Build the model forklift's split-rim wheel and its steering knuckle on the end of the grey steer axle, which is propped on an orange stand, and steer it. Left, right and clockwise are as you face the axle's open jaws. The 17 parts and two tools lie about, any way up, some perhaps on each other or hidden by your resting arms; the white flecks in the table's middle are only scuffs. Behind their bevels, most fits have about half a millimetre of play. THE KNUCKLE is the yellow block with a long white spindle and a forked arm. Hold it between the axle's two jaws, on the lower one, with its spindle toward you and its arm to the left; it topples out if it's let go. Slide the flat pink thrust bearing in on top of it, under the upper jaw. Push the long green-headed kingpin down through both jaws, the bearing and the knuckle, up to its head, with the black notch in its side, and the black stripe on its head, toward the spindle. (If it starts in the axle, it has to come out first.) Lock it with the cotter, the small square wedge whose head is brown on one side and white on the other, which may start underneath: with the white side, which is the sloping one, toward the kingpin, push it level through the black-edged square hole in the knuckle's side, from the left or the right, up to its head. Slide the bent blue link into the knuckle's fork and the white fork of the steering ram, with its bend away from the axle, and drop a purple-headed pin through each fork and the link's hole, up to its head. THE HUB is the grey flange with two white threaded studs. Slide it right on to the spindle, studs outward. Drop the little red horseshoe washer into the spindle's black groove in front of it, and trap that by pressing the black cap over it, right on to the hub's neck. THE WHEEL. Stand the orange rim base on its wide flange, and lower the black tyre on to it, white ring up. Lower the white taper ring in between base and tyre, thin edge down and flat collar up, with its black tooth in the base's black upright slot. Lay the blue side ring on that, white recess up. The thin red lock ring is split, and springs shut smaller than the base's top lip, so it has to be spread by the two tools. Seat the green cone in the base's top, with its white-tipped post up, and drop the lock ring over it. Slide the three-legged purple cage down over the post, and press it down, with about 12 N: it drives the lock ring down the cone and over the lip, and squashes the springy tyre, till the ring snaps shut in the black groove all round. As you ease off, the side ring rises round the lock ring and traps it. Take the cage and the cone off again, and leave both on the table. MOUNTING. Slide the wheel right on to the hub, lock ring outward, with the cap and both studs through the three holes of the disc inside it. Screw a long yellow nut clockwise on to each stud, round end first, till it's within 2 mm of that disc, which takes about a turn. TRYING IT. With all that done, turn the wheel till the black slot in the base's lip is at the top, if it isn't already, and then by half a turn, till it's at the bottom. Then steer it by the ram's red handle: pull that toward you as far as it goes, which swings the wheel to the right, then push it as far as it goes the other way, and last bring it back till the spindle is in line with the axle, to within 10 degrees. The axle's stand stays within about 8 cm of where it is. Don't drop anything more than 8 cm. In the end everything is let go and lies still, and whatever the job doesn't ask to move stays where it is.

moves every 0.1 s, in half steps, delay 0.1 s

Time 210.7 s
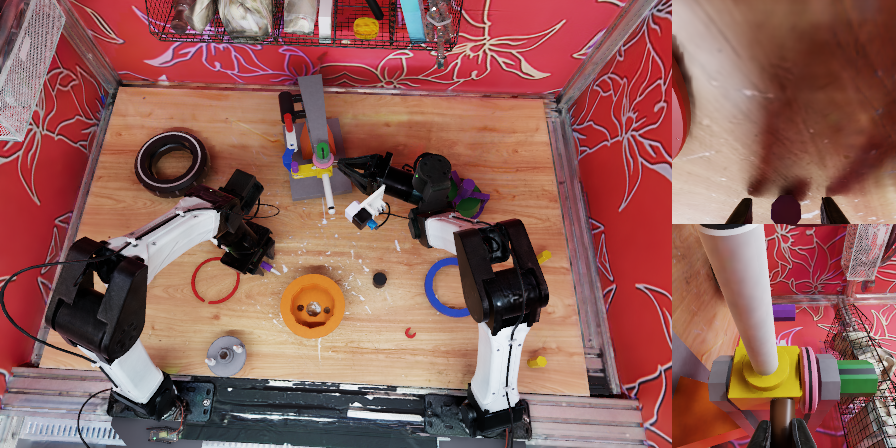C568 R501688357407499538501400500014 L462724314526595484548501588035

L500500500500500500464
L500500500500500500484
L500500500500500500488
L500500500500500500488
L500500500500500500488
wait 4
L501468504
L503434508502502499490
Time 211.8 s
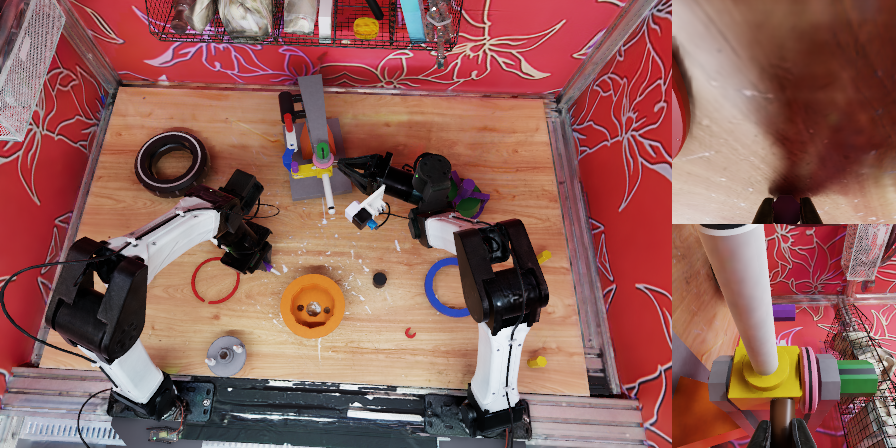C568 R501688357407499538501400500014 L462724314526595484548501588013

L507396520508506497490
L510368530514512495490
L508358534522520493490
L505358534528528491490
L502376529534534492490
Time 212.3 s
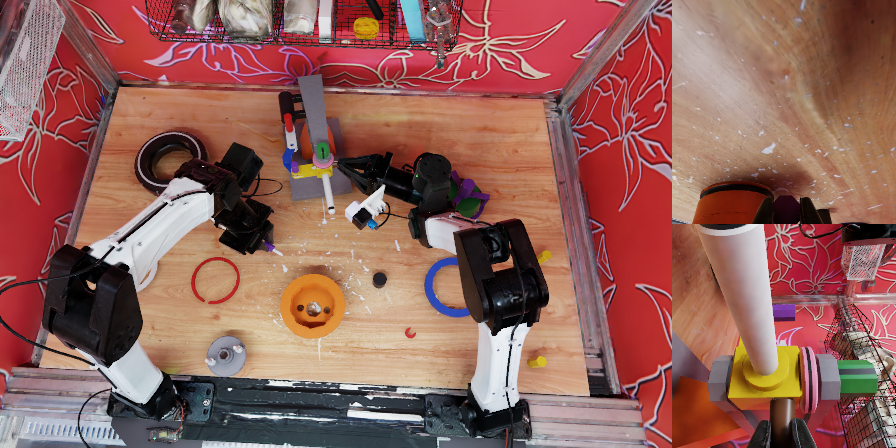C568 R501688357407499538501400500014 L466707321528595490552493585013

L501390527537538492490
L502406529541540491490
L503410533544542492490
L506416538550542493490
L507416542552542493490
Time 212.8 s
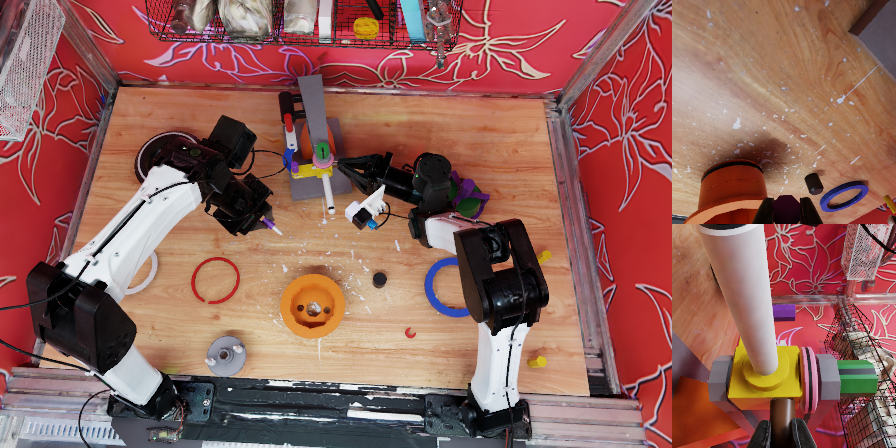C568 R501688357407499538501400500014 L468692328532595503567475570013

L508418547555542493490
L510416553558542494490
L510416560562540493490
L512416562564540494490
L511416564565540496490
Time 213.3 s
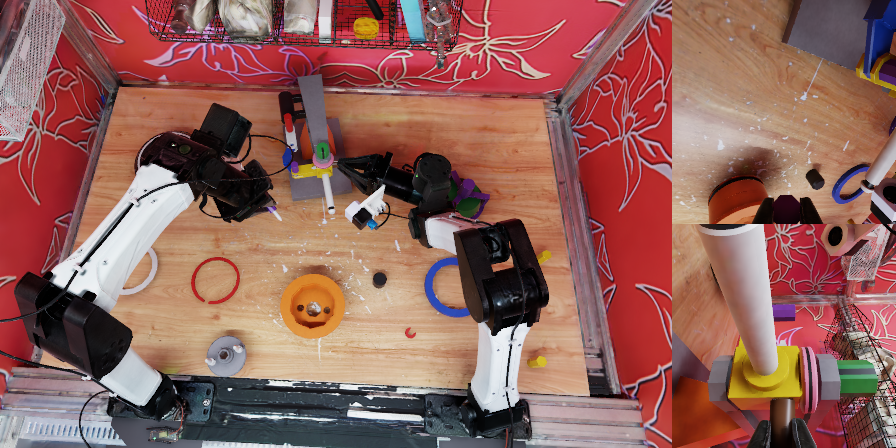C568 R501688357407499538501400500014 L470685333536592516580461545013

L511414567568538496490
L510414570569538498490
L510412570570538500490
L509414571571536501490
L509416571572536503490
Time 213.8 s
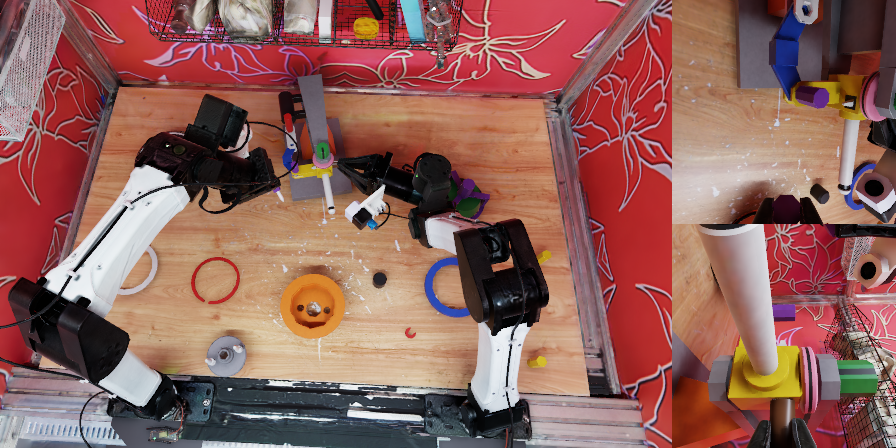C568 R501688357407499538501400500014 L473679342541586531587453515013

L509418571574534504490
L508422570572534506490
L508428570572532508490
L509430571572532508490
L509436571573530510490
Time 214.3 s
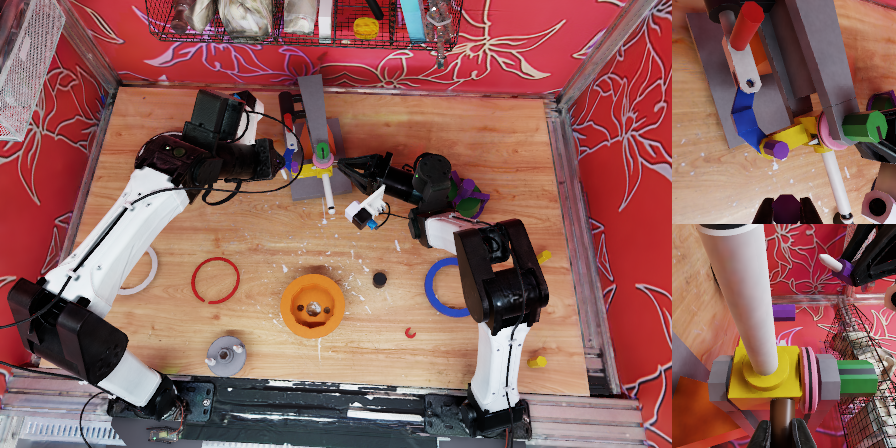C568 R501688357407499538501400500014 L476675351546576547589457483013

L508440574572530513490
L510450576574528514490
L509458578572528516490
L510478576568526516490
L507488572562522516490
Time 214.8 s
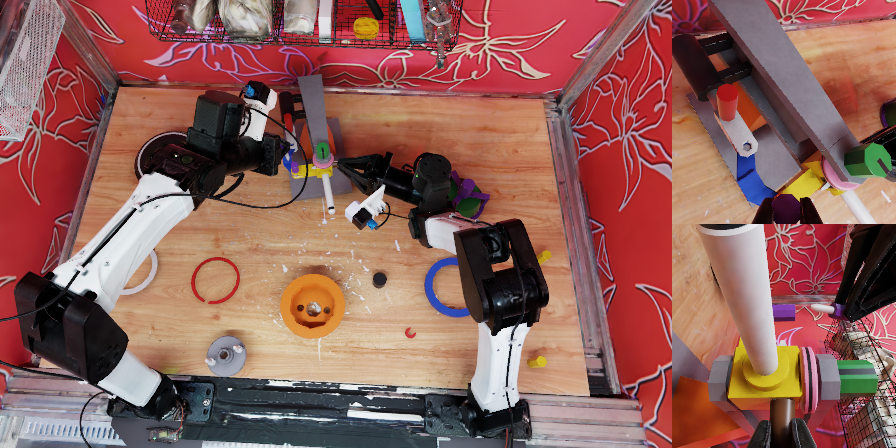C568 R501688357407499538501400500014 L478674359549564559586474457013

L506490564554518512490
L504484555547514509490
L503474548542510506490
L501470542538508504490
L501472537532506503490
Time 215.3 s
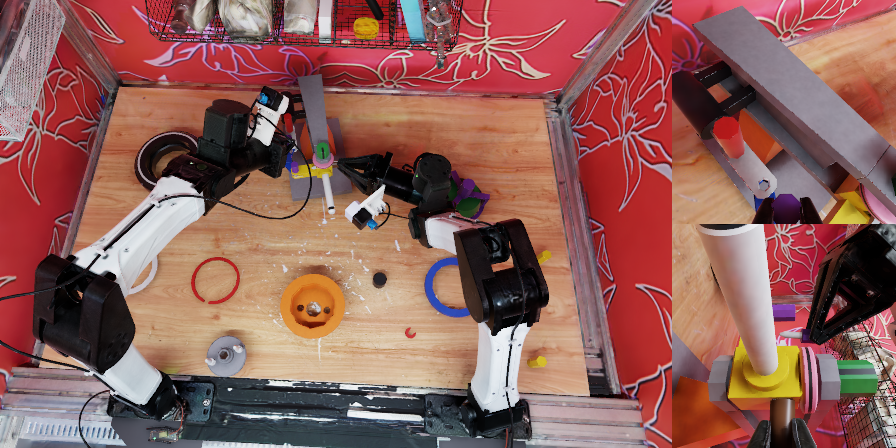C568 R501688357407499538501400500014 L479681365550557565583489445013

L501478534528506501490
L500480533527504502490
L499482531526504501490
L496478528524504502490
L497472525523502500490
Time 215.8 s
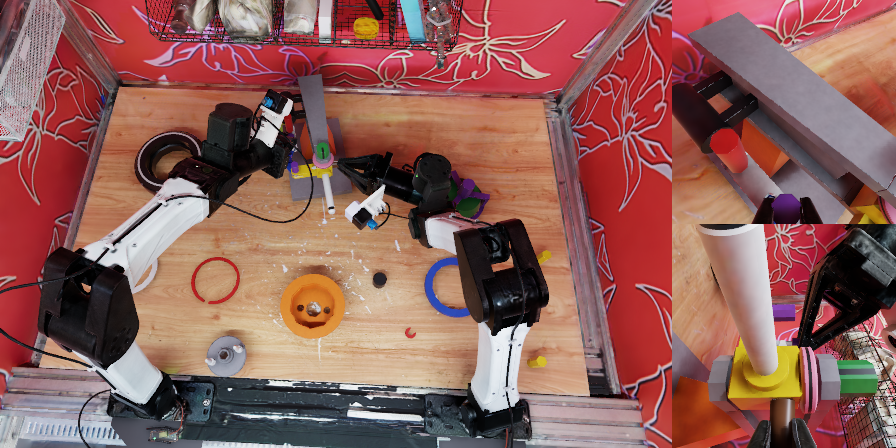C568 R501688357407499538501400500014 L480683368551554567582495442013

L497468522522502499490
L497466522519502498490
L496468521519502498490
L496468521518502497490
L496468521518502497490
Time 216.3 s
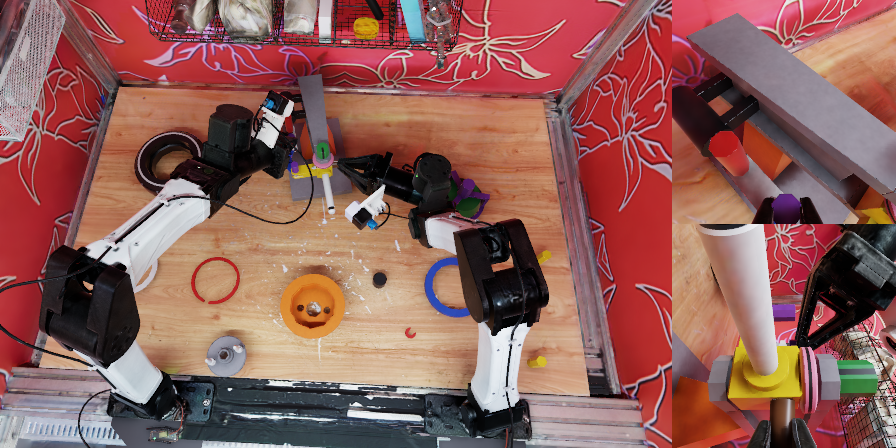C568 R501688357407499538501400500014 L480684368551553568581497442013

L497468520516500498490
L498474517513500498490
L500482510509500498490
L502490503
L503496500
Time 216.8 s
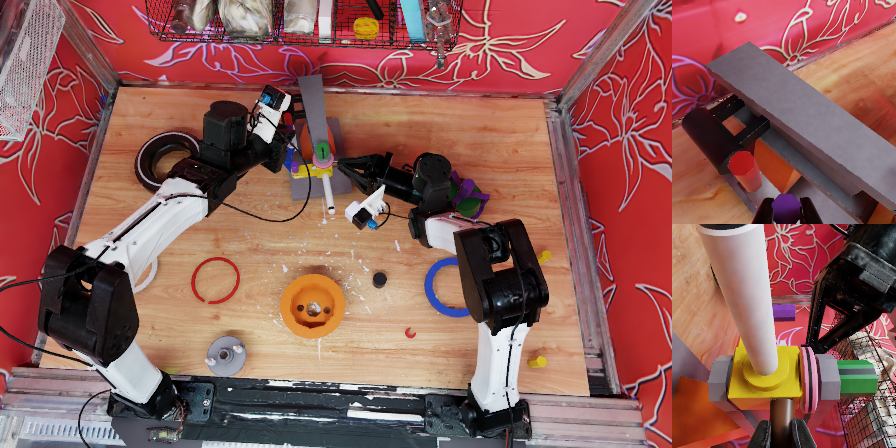C568 R501688357407499538501400500014 L479680371552547571581500441013

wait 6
L500506497496500501490
L500512497
L500516497494500502490
L500520497494500502490
L500520497
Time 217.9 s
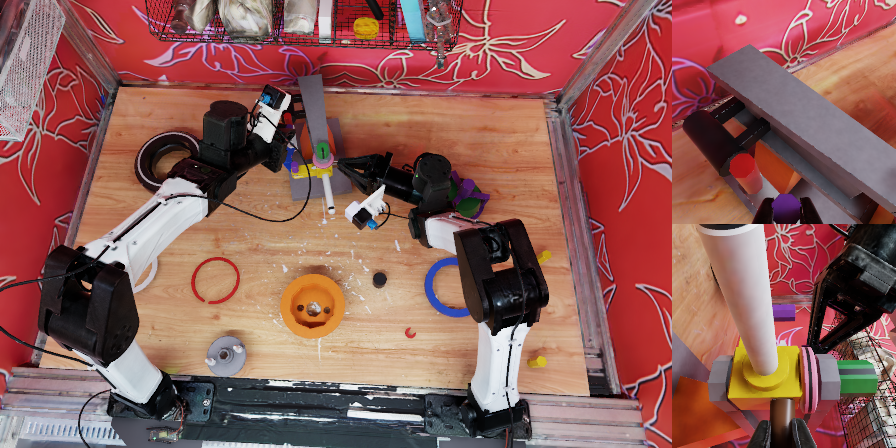C568 R501688357407499538501400500014 L479680371552547571581500441013

L500516497
L499512496
L499510496
L500510497
L500510497
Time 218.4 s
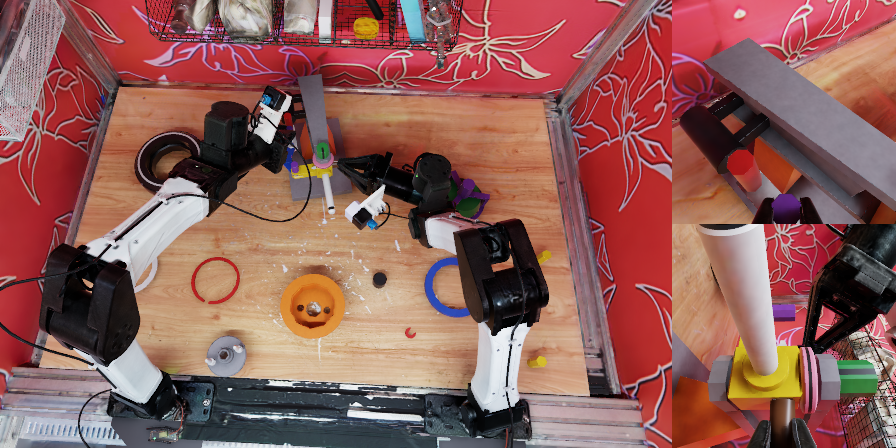C568 R501688357407499538501400500014 L479681371551548571581500441013

L499508498
hold
hold
L502506499
L502512496
L502514496
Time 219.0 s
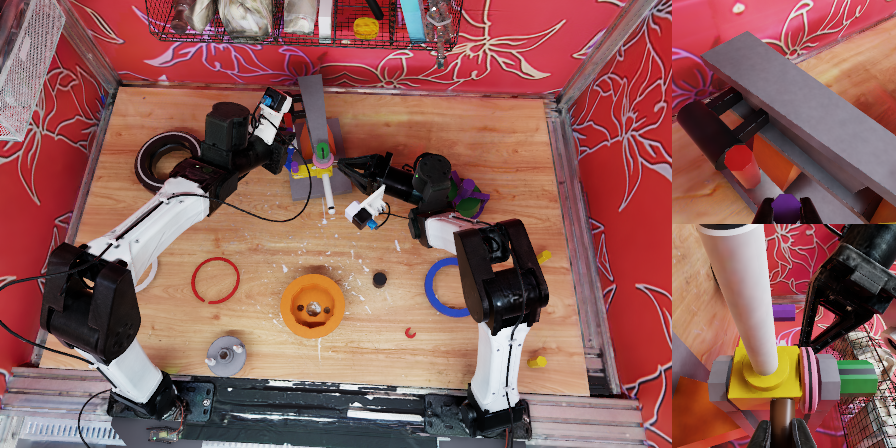C568 R501688357407499538501400500014 L479683371551550570581500441013

L503518498
L503518498
L502518499
L499518498
L499516498
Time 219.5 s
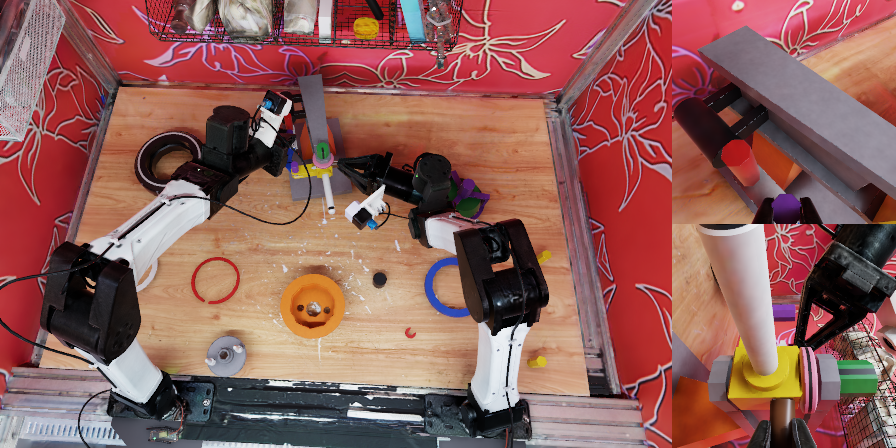C568 R501688357407499538501400500014 L479684371551549571581500441013

L499514498
L499514498
L499514498
L499512498
L500510497
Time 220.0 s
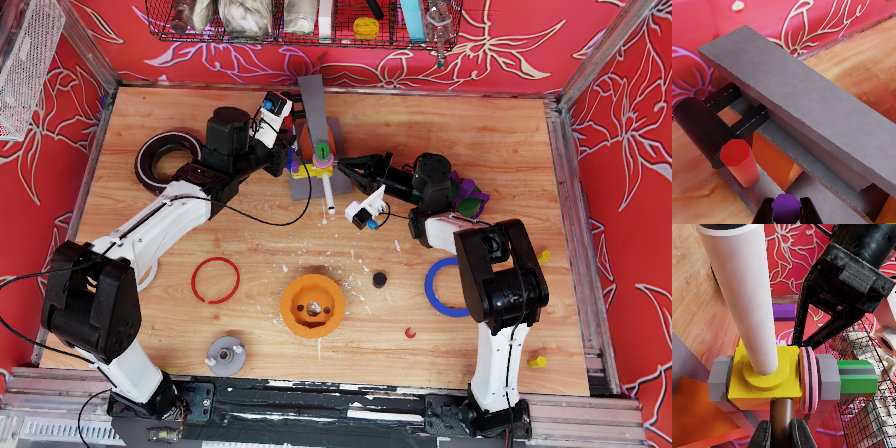C568 R501688357407499538501400500014 L479685371551548571581500441013

L499506498
L499504498
L499504498
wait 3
L499508498499500498509
L499514498
L499514498
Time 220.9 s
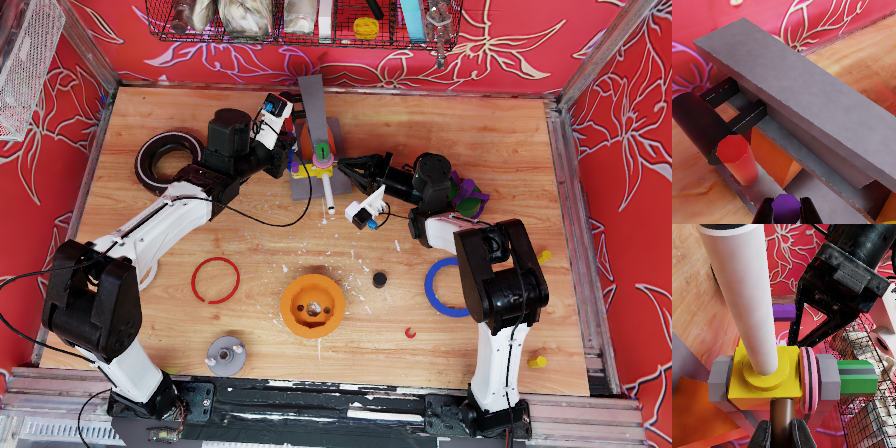C568 R501688357407499538501400500014 L479686370551549570581499441013

L500512500
L501512502
L501510502
L501506502
L501506502
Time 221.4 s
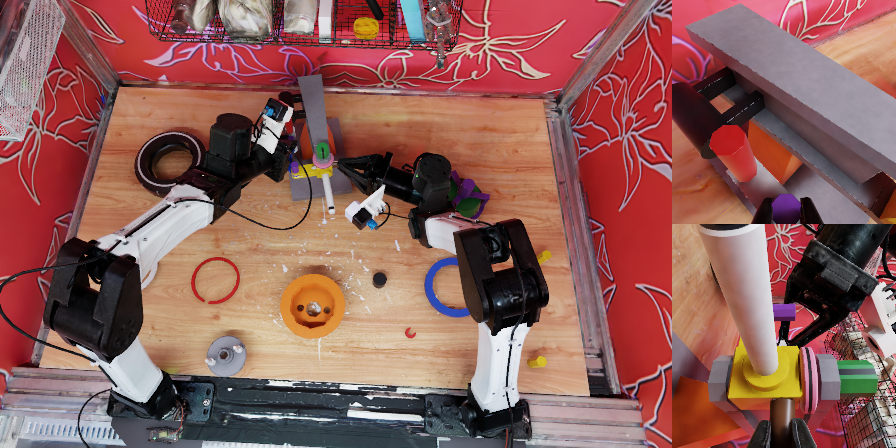C568 R501688357407499538501400500014 L479688370552549570581499441013

L501506502
L501506502
L501504502
L501506502
L500504500
L502504499
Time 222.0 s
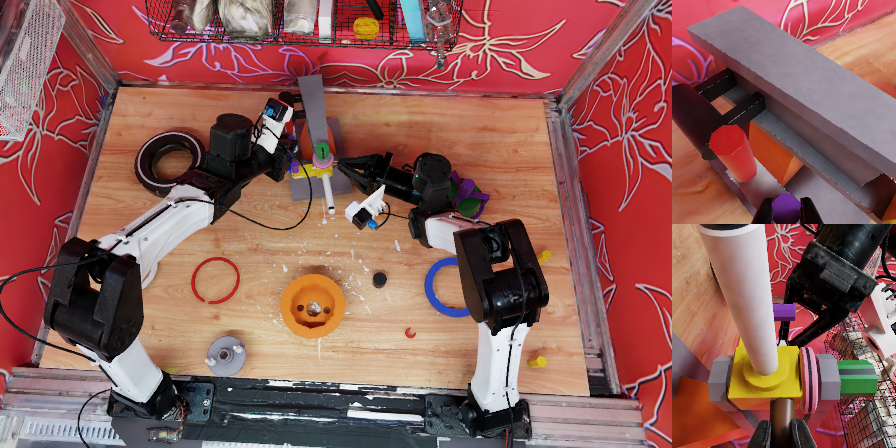C568 R501688357407499538501400500014 L479688370551548571581499441013

L502504499
L502504499
L500504500
L502504499
L502504499
L502504499498502501514
L499504498498500501510
L500498497500500500505
L499494498
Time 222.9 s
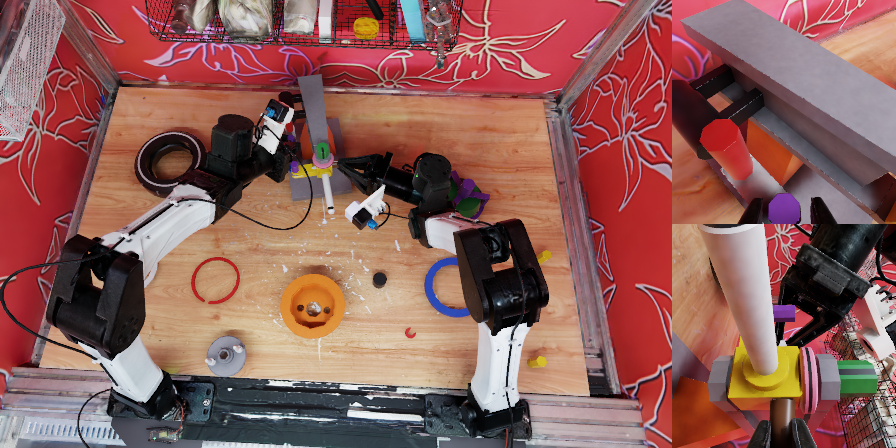C568 R501688357407499538501400500014 L480690371552549570581499441024

L499494498
L496494498
L498494497
L499494498
L499494498
L499494498
L499494498
L499494498
L497494500
L497494500
L499496498
L499496498
L499496498
L500496500
L501494502
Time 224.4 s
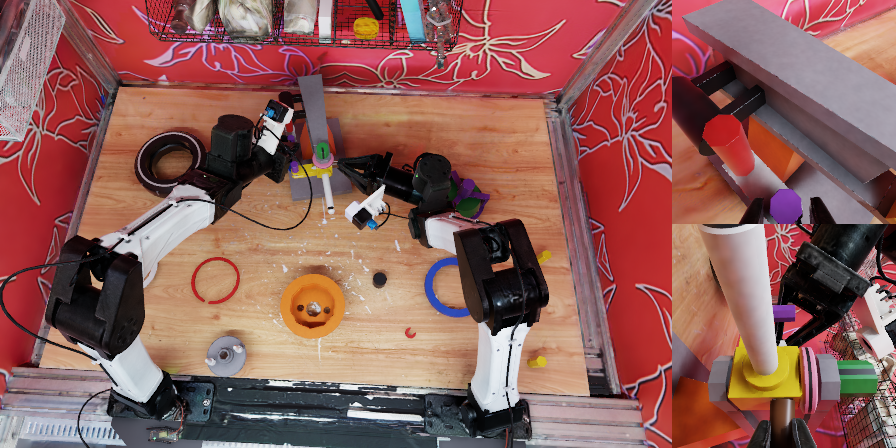C568 R501688357407499538501400500014 L479690370551550570581499442024

L503494500
L501494502
R500500500500500500522 L494488495
R500500500500500500522 L489484488
R506500505500502500514 L486480485
R519500515500506500500 L492472493
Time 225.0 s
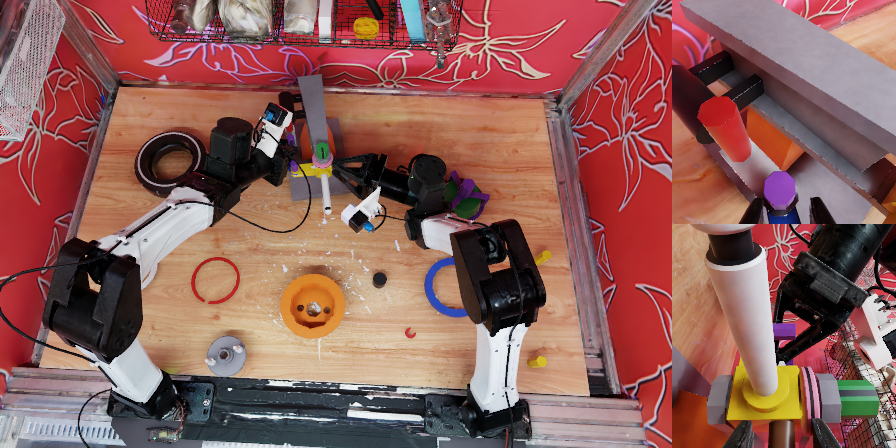C568 R499688355406499535501400500035 L478691368550552569581499442024

R518500514500506500500 L492472496506502498500
R517500512 L492468499508502497500
R513500510 L490466497508502497500
R510500510 L489464498508500497500
R508500507 L492464499510502497500
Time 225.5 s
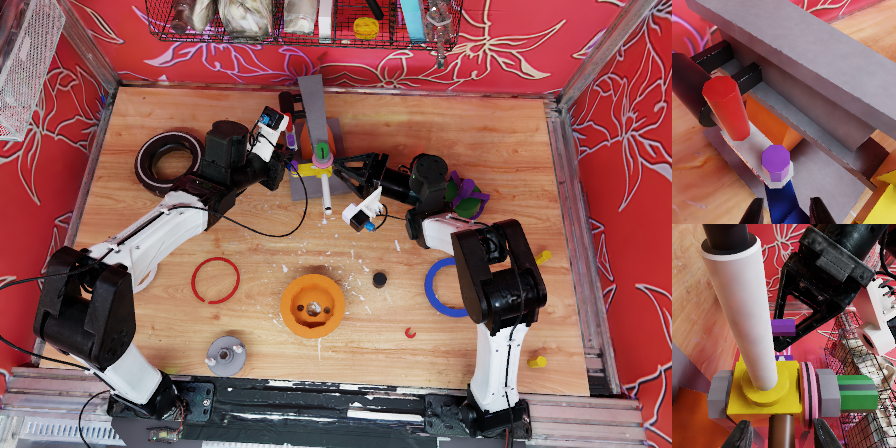C568 R500688356407499536501400500035 L476690365550553568581498442024

R504500505 L494464502510502497500
L498466507510502497500
L498468511512502496500
L500468513512502496500
L500468513512502496500
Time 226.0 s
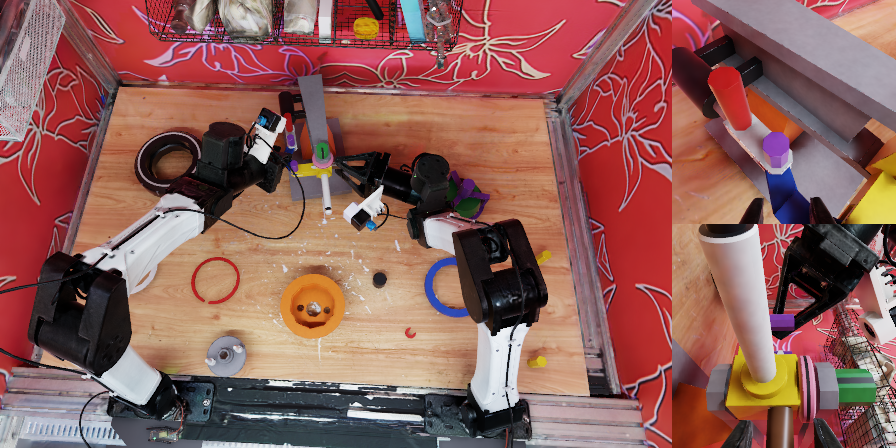C568 R500688356407499536501400499035 L475690364550554568581498442024

L501466512512502496500
L501466512512502496500
L504470512512502496500
L503476510510502497500
L503484508506500498500
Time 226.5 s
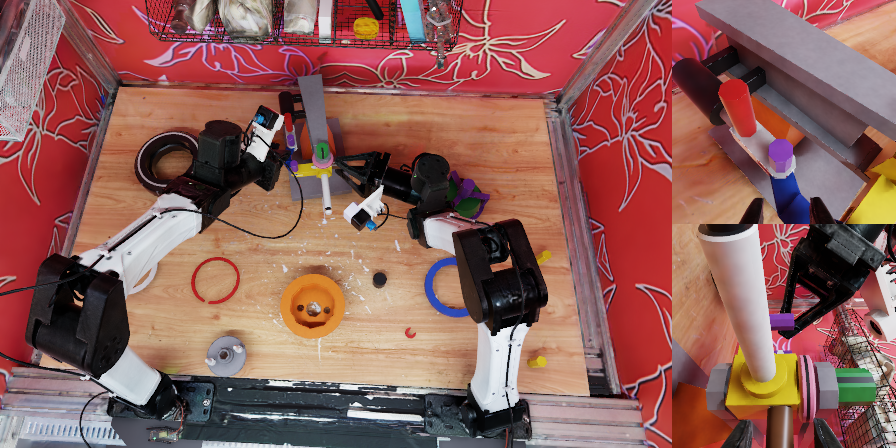C568 R500688356407499536501400499035 L475687364551551569581498442024

L502490506
L502494503
L502494503
L502496503
L501496502
hold
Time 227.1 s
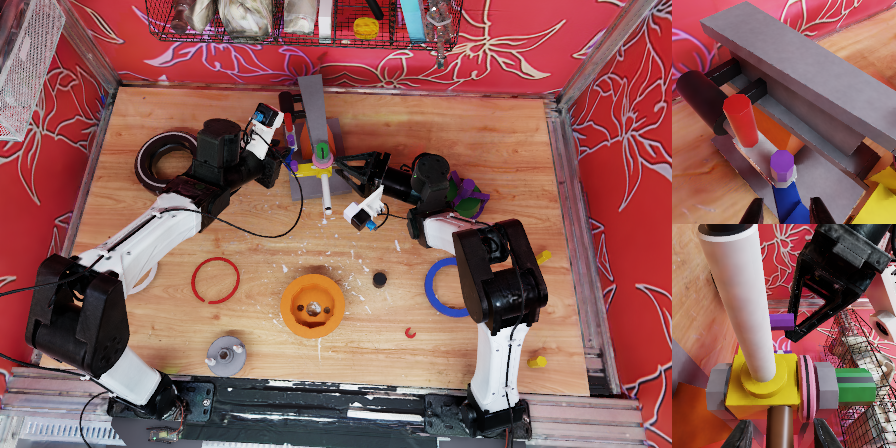C568 R500688356407499536501400499035 L475686365551549570581499441024

hold
hold
R512502499 L506474491489500498500
R524502495 L509446483477498500500
R530502493 L512438476473498498500
R531502484 L504446449462496499500
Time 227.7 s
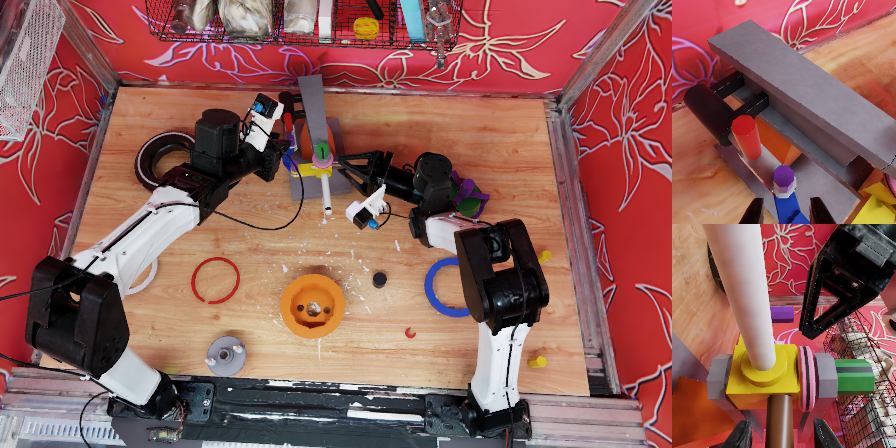C568 R502688357408499538501400500035 L476679367551550570581497442024

R528500474 L498474421450496500500
R521496471 L497500420447496503500
R512486473504496499500 L491510406444496502500
R503478478507496500500 L487516397442494504500
R497476480508496501500 L486518395444494502500
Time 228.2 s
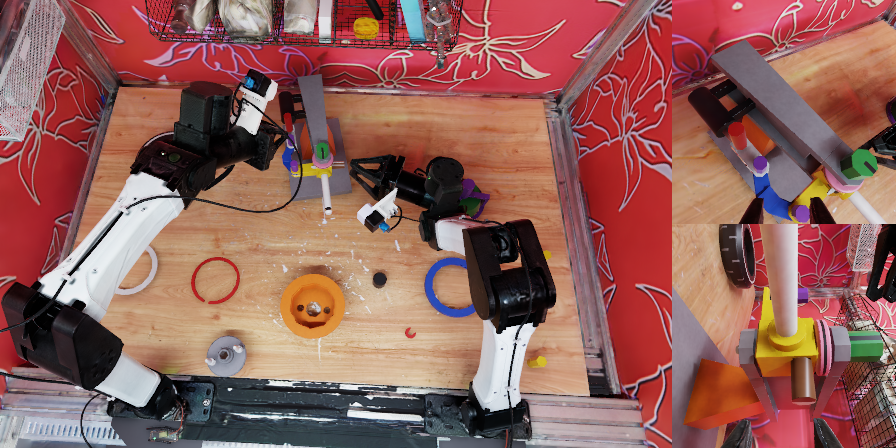C568 R508691357408501540500400503035 L476665359550560562583486446024

R497480482506496501500 L485518391445494504540
R497484482506496501500 L481522386445492504540
R497486482504496499500 L481528389447492503540
R496486485506496501500 L479534386445490504531
R498488491 L477534387446490506522
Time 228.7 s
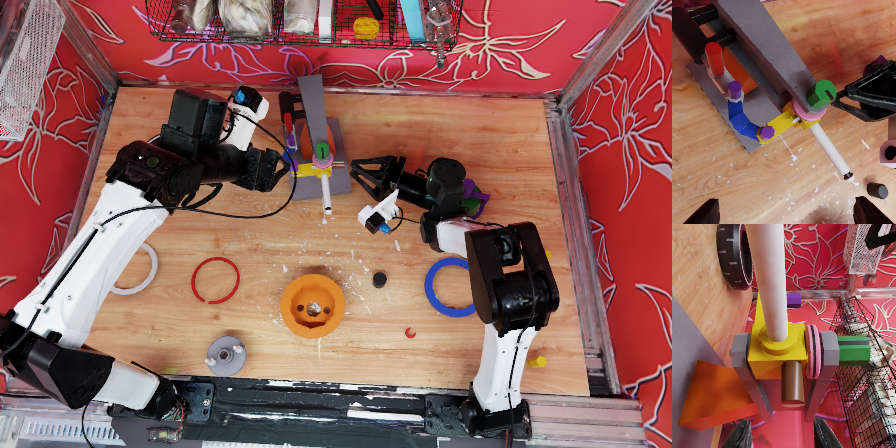C568 R508689355408500539500400501035 L473664343547574548585474455078

R499494496 L478536391449490506507
L477540390448490507500
L474544387448488507500
L475550391448488507500
L471560389446488511500
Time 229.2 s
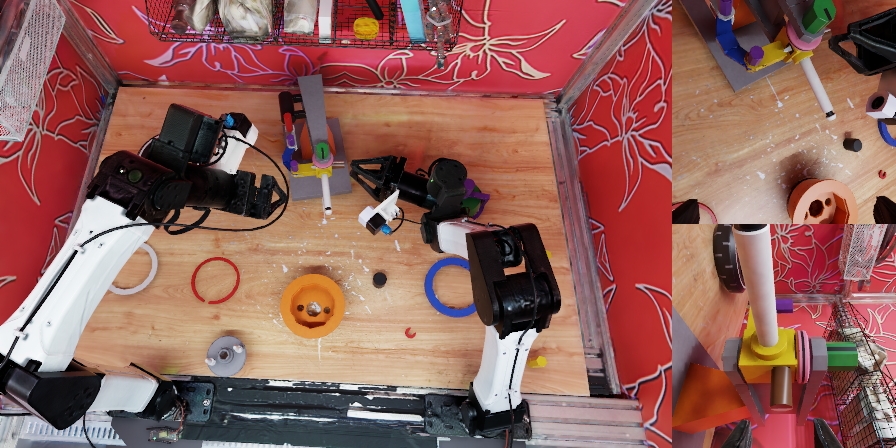C568 R508688354407499538501400499035 L469665327544583534588467466092

L470566387442488514500
L472564393445488514500
L468566391445486514500
L467566390445486517500
L470562397449486516500
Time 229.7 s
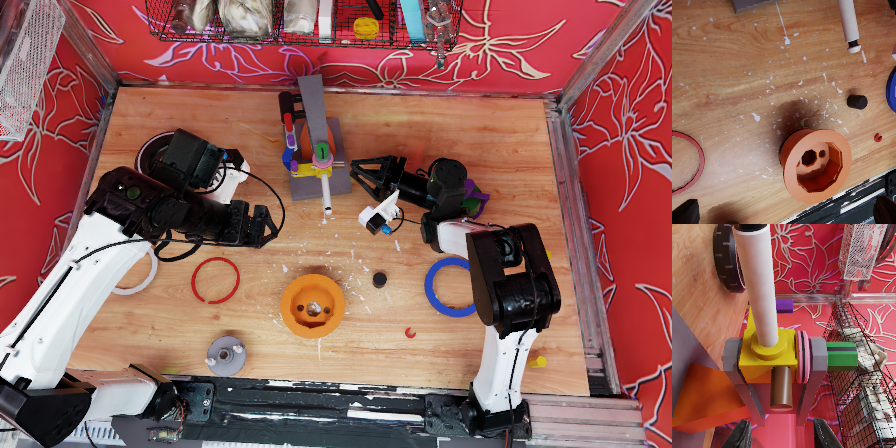C568 R508688354407499538501400499036 L465672312538591517592465481092

L470564397448488517500
L466568395446486518500
L466562403449486519500
L465564401449486522500
L465564401449486522500
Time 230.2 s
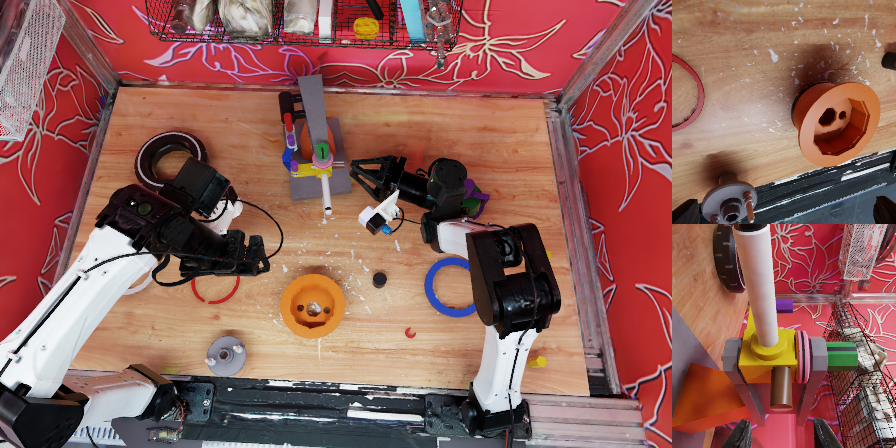C568 R508688354407499538501400499036 L461682299531595499595469495092

L466562405451488522500
L463562405450488523500
L462564403448488524500
L463558408451488525500
L463556408452490526500
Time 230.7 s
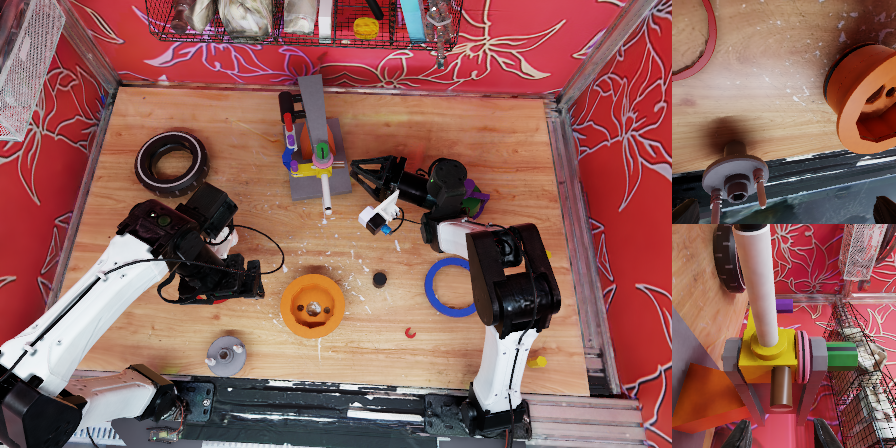C568 R508688354407499538501400499036 L456693288523596482597478506092

L466550415454490525500
L466548418455490524500
L468540429460492523500
L472534436463494521500
L474530442465494519500
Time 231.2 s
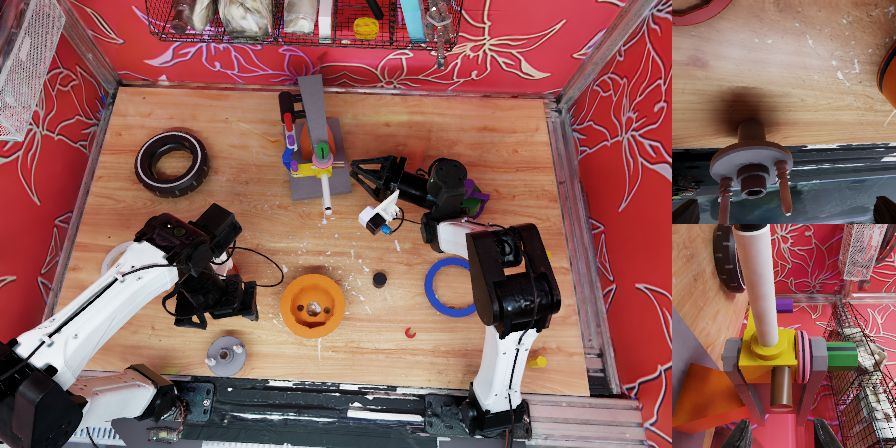C568 R508688354407499538501400499036 L453701280516594469598487513092

L475528444466494518500
L476524445468496517500
L476522445471496517500
L476520445471496517500
L476520445469496519500
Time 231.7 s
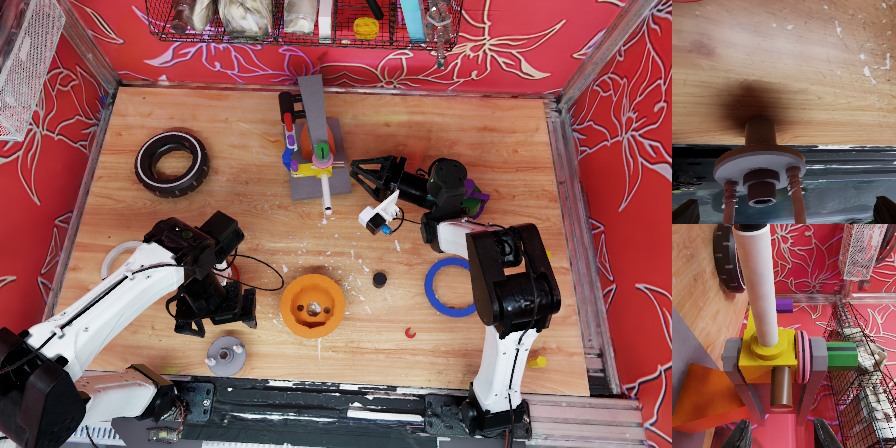C568 R508688354407499538501400499036 L451704277513592464599492515092

L476518448471496517500
L478514451472496516500
L479508456474496515500
L480506457475498514500
L480506457475498514500
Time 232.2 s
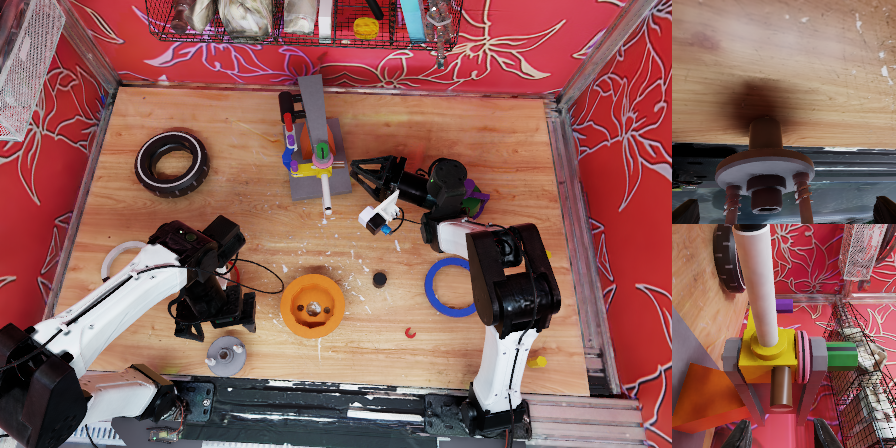C568 R508688354407499538501400499036 L451706275512592462599494516092

L480506457475498514500
L481502459477498513500
L486496468482498509500
L489494478488498507500
L492496486492500503500
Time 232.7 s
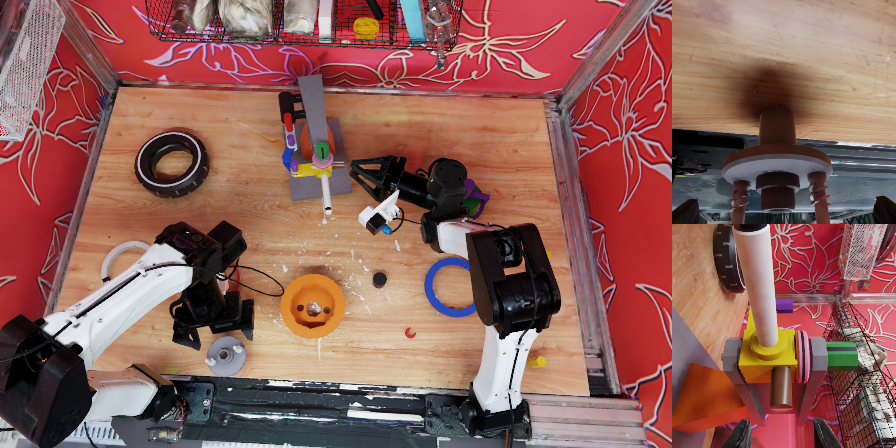C568 R508688354407499538501400499036 L449707271508589454599500517092

L494498492
L498498497
hold
hold
hold
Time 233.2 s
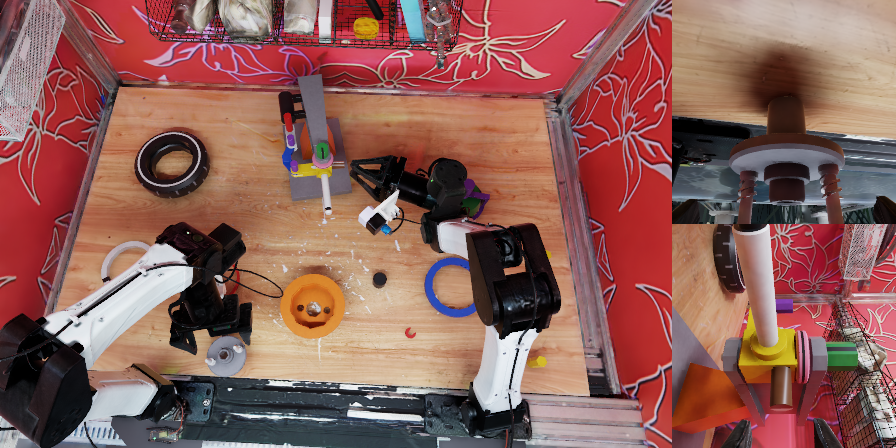C568 R508688354407499538501400499036 L448707269507587452599502517092

hold
L501514494
L503526488500500500500
L505532486
L510530493
L510526500506496495500
L511524502506496495500
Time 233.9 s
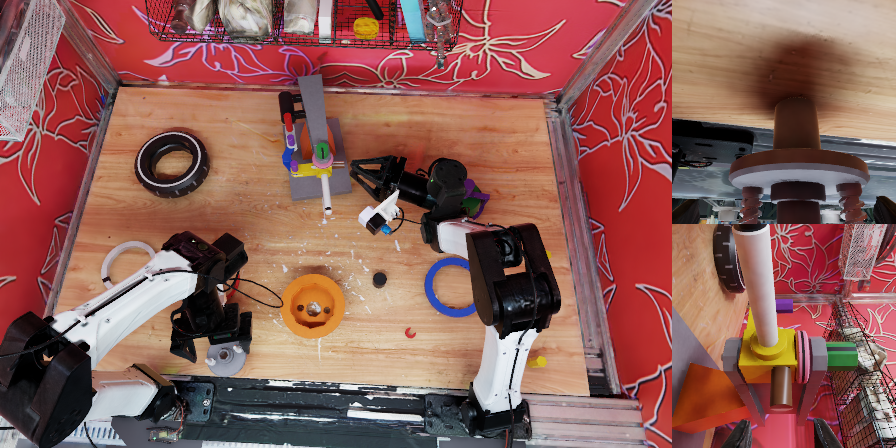C568 R508688354407499538501400499036 L447711266505586449599504516092

L510522503508496497500
L511520504508496497500
L511520502508498497500
L511520502508498497500
L511514504508498497500
